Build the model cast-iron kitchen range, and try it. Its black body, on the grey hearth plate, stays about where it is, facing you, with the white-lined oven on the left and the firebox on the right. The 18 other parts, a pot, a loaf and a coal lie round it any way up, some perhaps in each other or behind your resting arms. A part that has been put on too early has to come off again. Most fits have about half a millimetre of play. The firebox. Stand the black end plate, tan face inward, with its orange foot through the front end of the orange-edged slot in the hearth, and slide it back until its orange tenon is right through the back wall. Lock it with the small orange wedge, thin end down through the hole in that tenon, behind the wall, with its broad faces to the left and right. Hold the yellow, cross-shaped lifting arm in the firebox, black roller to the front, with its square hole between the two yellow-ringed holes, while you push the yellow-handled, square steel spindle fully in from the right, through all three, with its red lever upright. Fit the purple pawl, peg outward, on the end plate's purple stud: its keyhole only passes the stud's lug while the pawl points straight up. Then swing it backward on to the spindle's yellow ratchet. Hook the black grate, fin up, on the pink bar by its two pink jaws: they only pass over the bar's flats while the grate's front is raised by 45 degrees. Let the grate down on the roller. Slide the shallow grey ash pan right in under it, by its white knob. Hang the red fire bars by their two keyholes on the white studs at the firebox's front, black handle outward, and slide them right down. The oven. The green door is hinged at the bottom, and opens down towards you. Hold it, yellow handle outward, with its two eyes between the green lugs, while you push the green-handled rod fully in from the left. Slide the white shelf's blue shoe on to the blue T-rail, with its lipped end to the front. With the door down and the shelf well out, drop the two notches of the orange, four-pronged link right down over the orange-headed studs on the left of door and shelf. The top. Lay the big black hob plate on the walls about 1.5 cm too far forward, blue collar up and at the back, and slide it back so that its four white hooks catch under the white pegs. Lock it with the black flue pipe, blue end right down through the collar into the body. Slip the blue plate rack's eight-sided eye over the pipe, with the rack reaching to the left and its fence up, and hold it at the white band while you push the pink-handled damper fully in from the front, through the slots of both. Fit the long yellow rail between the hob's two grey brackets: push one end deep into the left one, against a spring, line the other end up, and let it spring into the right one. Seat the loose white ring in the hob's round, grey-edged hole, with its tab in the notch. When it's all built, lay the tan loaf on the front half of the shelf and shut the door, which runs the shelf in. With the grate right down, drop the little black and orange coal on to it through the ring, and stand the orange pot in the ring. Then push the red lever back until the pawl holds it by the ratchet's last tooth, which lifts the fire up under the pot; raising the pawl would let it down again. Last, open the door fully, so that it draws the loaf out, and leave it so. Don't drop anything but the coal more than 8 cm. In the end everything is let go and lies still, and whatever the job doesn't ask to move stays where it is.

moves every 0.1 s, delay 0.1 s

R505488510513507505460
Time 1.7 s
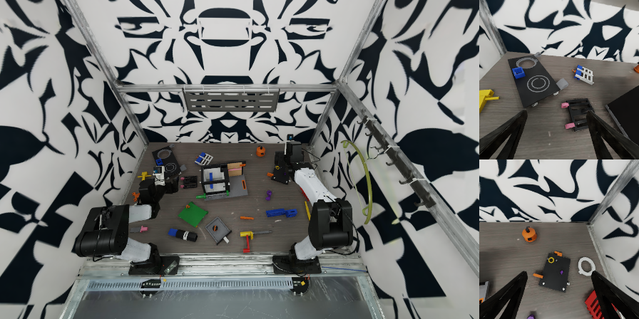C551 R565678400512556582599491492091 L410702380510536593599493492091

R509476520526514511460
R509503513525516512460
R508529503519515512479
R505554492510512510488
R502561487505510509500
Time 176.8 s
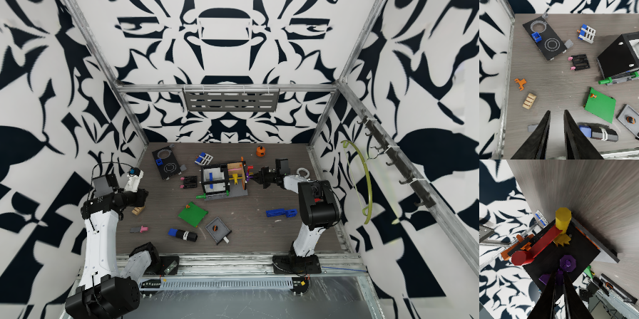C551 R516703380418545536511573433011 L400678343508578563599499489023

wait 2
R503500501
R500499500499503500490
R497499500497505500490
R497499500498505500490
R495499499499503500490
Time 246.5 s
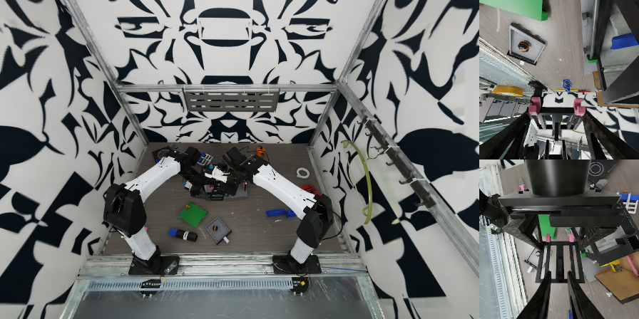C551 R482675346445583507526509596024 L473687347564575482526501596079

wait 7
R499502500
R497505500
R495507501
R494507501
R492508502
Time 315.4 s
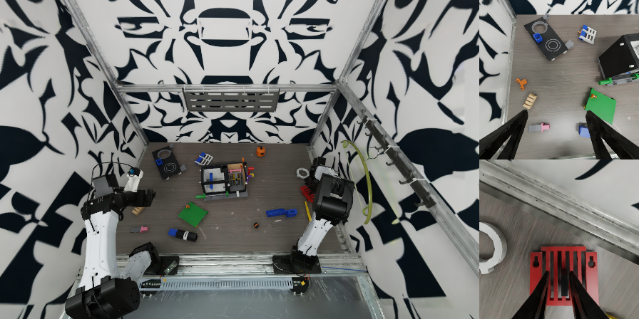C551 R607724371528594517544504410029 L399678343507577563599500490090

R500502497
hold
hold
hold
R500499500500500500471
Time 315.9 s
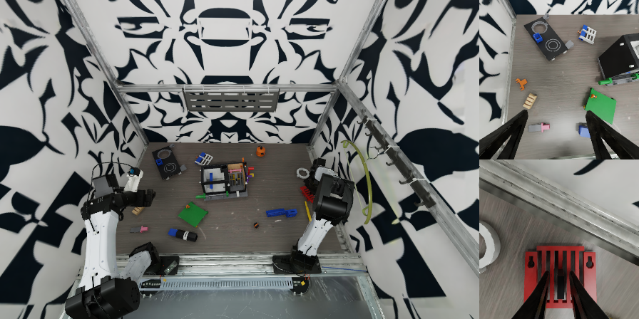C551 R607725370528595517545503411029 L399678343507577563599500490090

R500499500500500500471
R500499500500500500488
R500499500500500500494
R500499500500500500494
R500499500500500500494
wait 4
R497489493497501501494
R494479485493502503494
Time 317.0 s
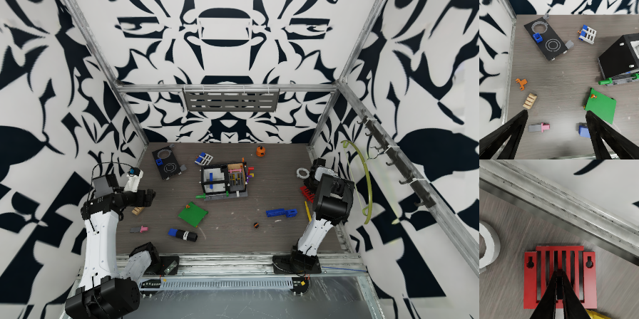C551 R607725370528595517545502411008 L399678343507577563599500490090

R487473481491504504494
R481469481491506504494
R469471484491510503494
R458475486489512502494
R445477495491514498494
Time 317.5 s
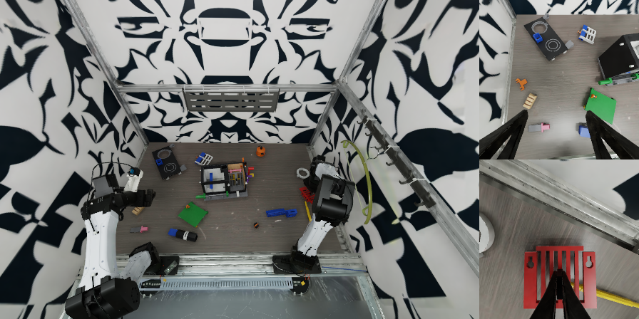C551 R601718365523597505541495409008 L399678343507577563599500490090

R440479500493517494494
R434483512500518490494
R430487520505519488494
R431494525511519489494
R434498528516519491494
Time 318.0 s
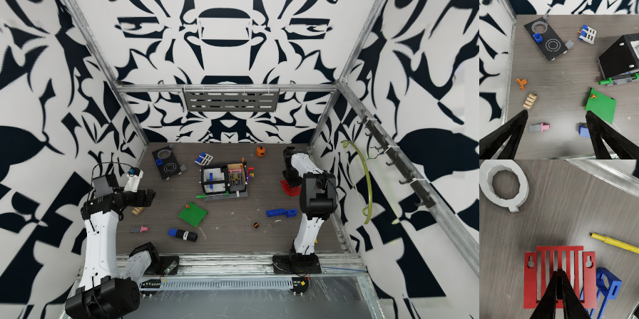C551 R572712373529596503532494405008 L399678343507577563599500490090

R450508522514518493494
R462516519512515494494
R481523509506512494494
R493525501502508494494
R501515499501506495494
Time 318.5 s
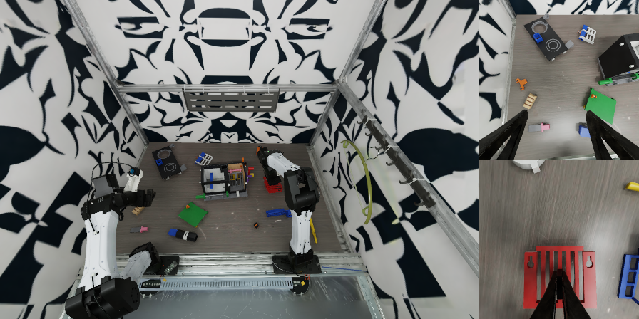C551 R552718379534593510520503402008 L399678343507577563599500490090

R503508498501504496494
R502504498500502496494
R502503497500502496494
R502503497499501496494
R502503496499501496494
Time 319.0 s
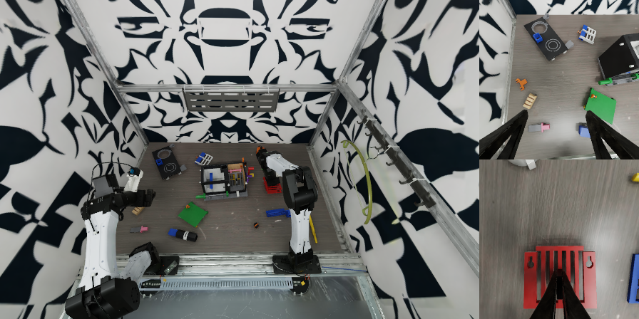C551 R552720380535593510517505402008 L399678343507577563599500490090

R502503496499501496494
R501503496499501497494
R501502497
R502501498
R501500498
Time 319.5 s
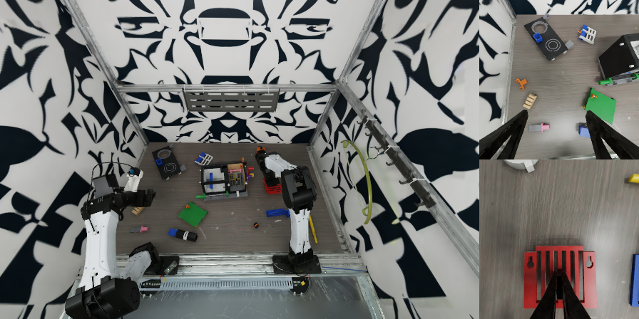C551 R552720379538592510516504401008 L399678343507577563599500490090

R501500498
R501500498
hold
hold
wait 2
R500503500
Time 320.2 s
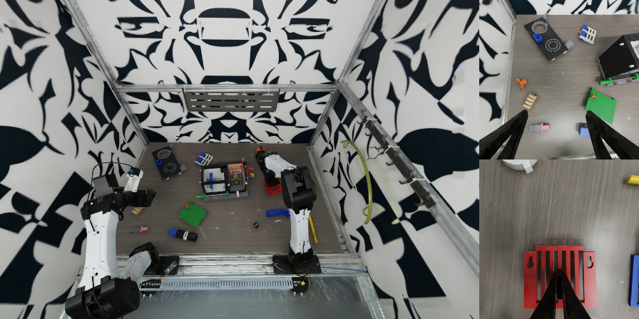C551 R553721379539592509516504401008 L399678343507577563599500490090

R500506500
R500508501
R499510502
R498509505
R498506506
R498503507
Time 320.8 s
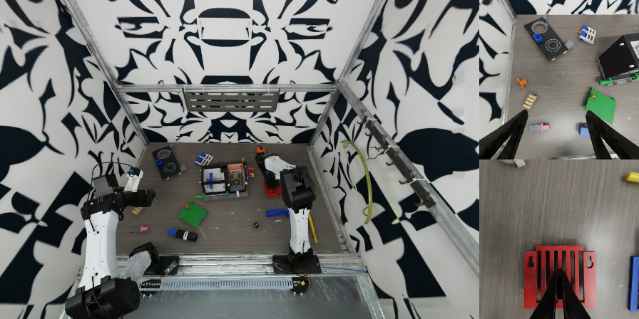C551 R553723377540592507516501401008 L399678343507577563599500490090

R498503507
R498503507
R498503507
R498503507
R498502505
R499502502
R499502502
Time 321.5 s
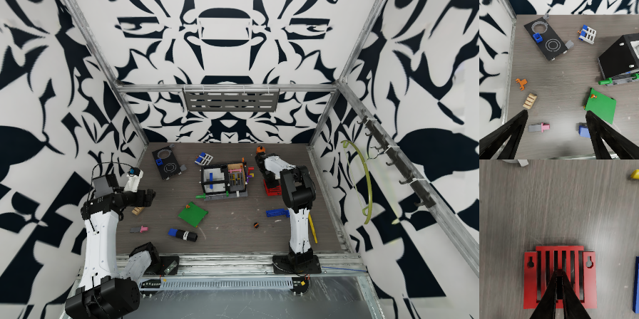C551 R553723378539592509516503401008 L399678343507577563599500490090

R499502502
R499502502
R499502502
R499504502
R499507501
R500509501
R500500500
hold
R500499500
R500498500
R500498500
R500497500
R500496500
R500495500
R500495500
R500495499
R501495498500500500494
R501495498
R501495498
R500495498
R500495498
R501495498
R501496498
R501496498
R500496498
R500496498
R500496498
R501496498
R501496498
R501496499
R500497499
R500498499
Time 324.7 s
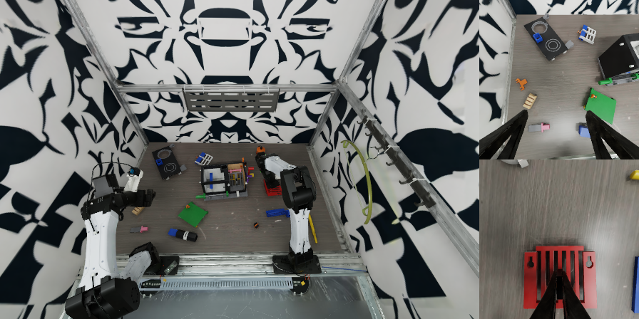C551 R553723378539592509516503401008 L399678343507577563599500490090

hold
hold
hold
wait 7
R500499501500500500514
R500499501500500500514
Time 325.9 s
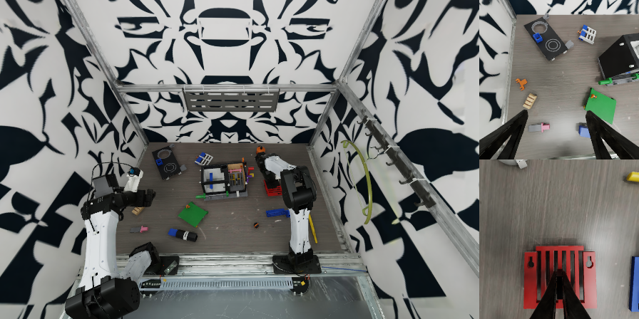C551 R553723377539592508516502401008 L399678343507577563599500490090

R500499501500500500512
hold
hold
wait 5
R494491489495500501510
R489482478489500501510
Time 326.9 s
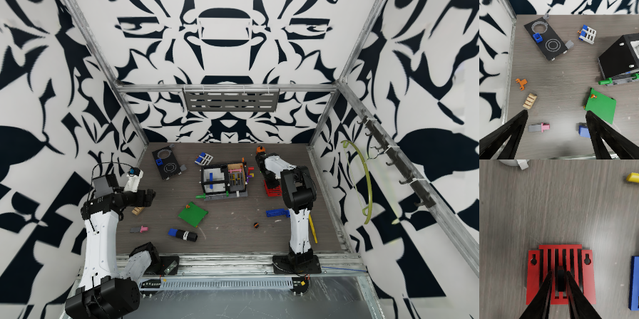C551 R553722377539592508516502401022 L399678343507577563599500490090

R479477478486496512505
R470478480484493522500
R474480486484493534500
R481482491485493541500
R494484499490496544500
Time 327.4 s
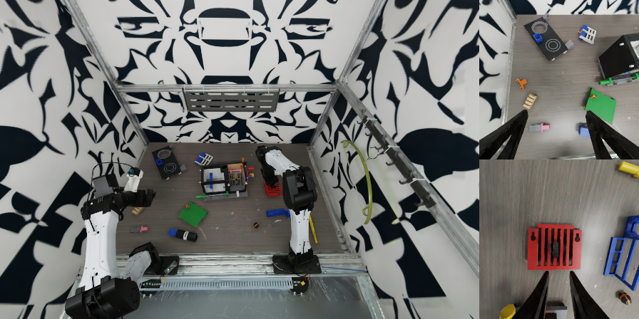C551 R546713375521598499521494402030 L399678343507577563599500490090

R500485506495497546500
R503489510500499541500
R505493514504500536500
R508504507502502526500
R511512503500504518500
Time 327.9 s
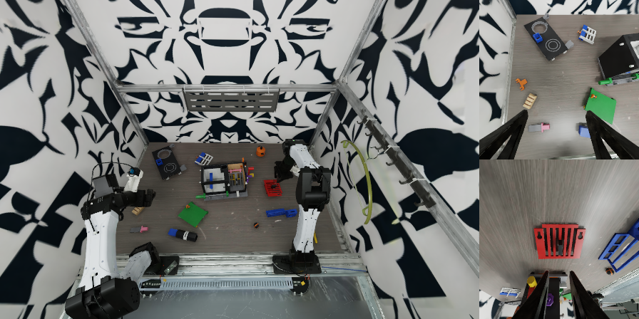C551 R554708378477597496517500401030 L399678343507577563599500490090

R504515501499502512500
R497516499498500508500
R493515500498498506500
R492515500498498506500
R493515500498498505500
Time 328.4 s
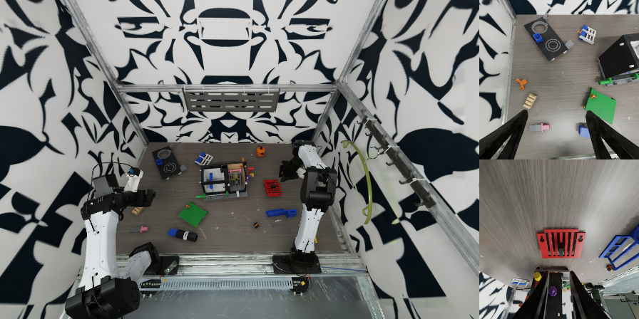C551 R558707379468595498513503401030 L399678343507577563599500490090

R493515500498499505500
R494514499498499504500
R496509499498499503500
R498503501
hold
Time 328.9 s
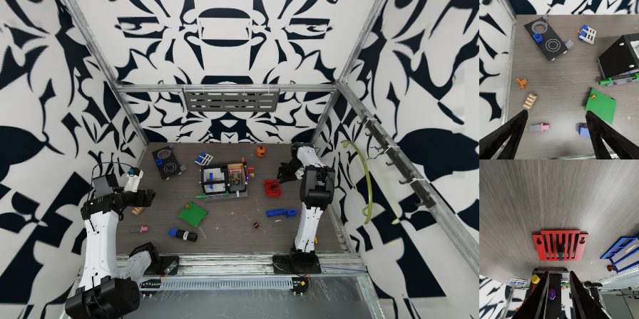C551 R556711378464593496514501401030 L399678343507577563599500490090

R500498501
R500498501
R501498501
R501498501
R501498501
R501498501
R501498501
hold
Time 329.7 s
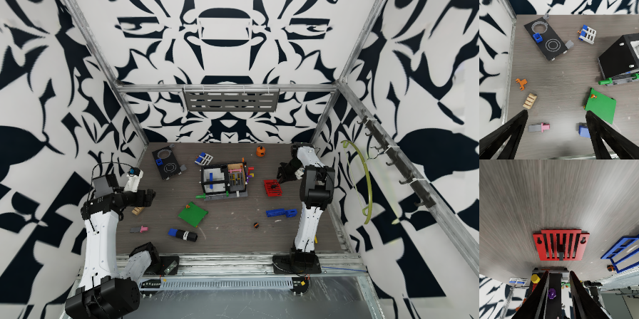C551 R556711379463593496515501401030 L399678343507577563599500490090

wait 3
R494508501501500503500
R488516504503500507500
R486523501502500508500
R486526497500500507500
R487523497499499506500
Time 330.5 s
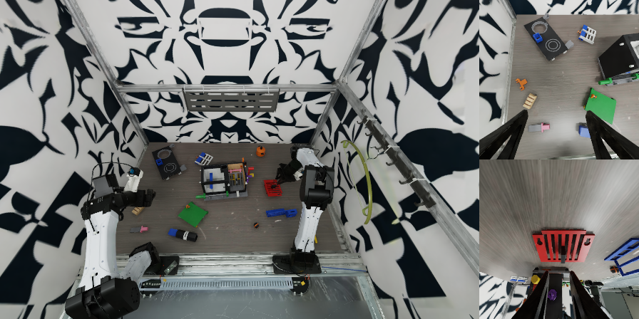C551 R554714379460591497514503401030 L399678343507577563599500490090

R489517498500499504500
R490515498500499503500
R490514497
R491514497
R491514496499500501500
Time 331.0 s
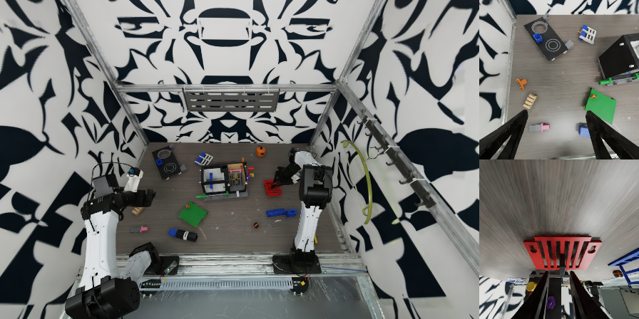C551 R552719378457590496515503401030 L399678343507577563599500490090

R491514496
R492514496
R493513497
R495510497
R495508498
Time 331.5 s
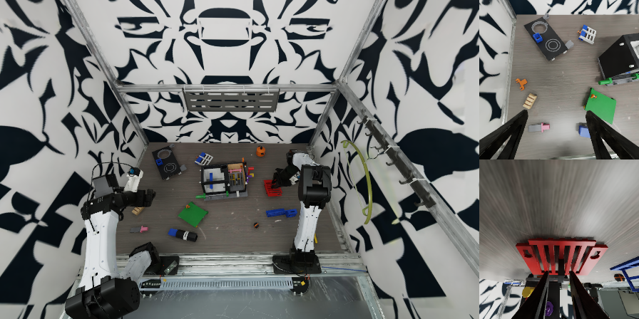C551 R550722377457590496516503401030 L399678343507577563599500490090

R495507497
R496507497
R496507496497501501500
R496505497
R497503498
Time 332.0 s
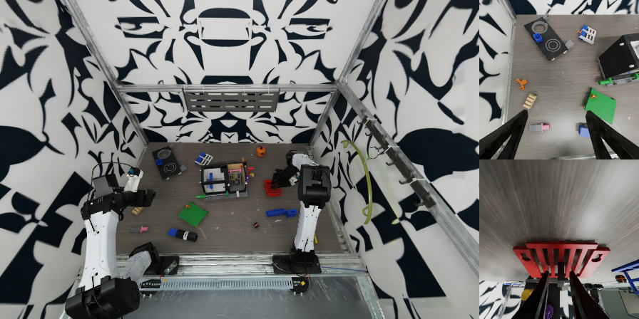C551 R550723377457590495516502401030 L399678343507577563599500490090

R498501499
hold
hold
hold
R500500500500500500471
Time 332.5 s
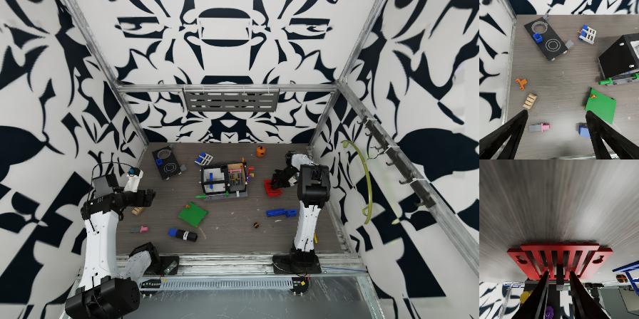C551 R549724377456590494515501401030 L399678343507577563599500490090

R500500500500500500471
R501500500500500500488
R501500500500500500494
R500500500500500500494
R500500500500500500494
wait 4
R503489500501498498494
R505478500502496497494
R502460511514491492494
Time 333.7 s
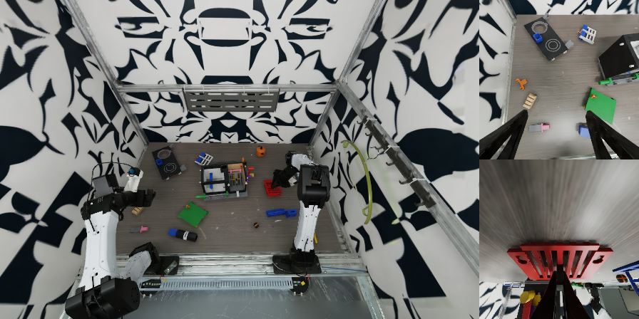C551 R549724376456590494515501401008 L399678343507577563599500490090

R499444524526486488494
R489428524536481486494
R481418523542479486494
R480421519543479485494
R482431514541480484494
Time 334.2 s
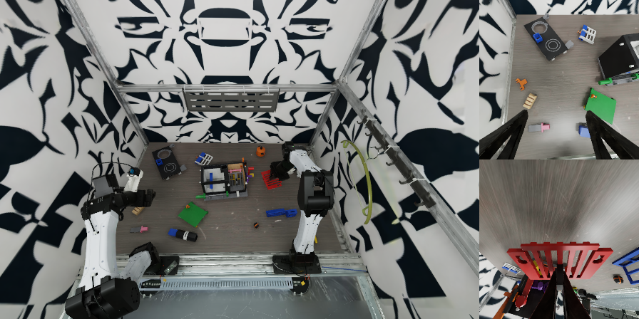C551 R544705381465593514533526409008 L399678343507577563599500490090

R482434508543480482494
R481431504545480481494
R478424496550481480494
R476418494554481481494
R478422488557484480494
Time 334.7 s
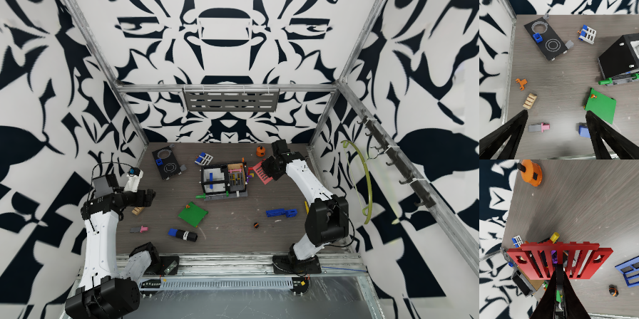C551 R533684375472584546562552442008 L399678343507577563599500490090

R480425486559486480494
R478446482556489481494
R476461479554491482494
R474484484546493483494
R475497490540496484494
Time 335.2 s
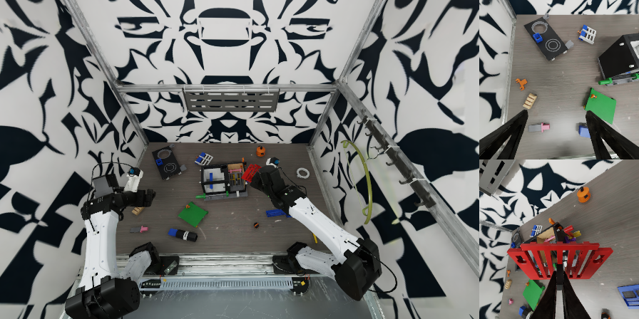C551 R520676360470556577585553494008 L399678343507577563599500490090

R478500501534500487494
R479501505531503489494
R481499509528505491494
R483498509525505493494
R486493510523506495494
